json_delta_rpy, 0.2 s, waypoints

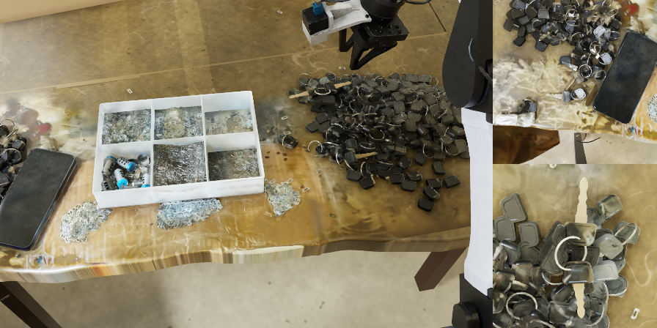R 455 -276 111, 3 25 -97, 99 14 6, 38. L 271 357 316, 46 0 -89, 2 -100 1, 95. Camera -117 -3 706, 55 -10 -83, -18 -98 0

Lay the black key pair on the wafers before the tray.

{"right": {"position": {"x": 1.8, "y": 9.8, "z": -45.0}, "rotation": {"roll": 0.0, "pitch": -0.6, "yaw": -0.6}, "grip": 0.41}, "left": {"position": {"x": 0.0, "y": 0.0, "z": 0.1}}}
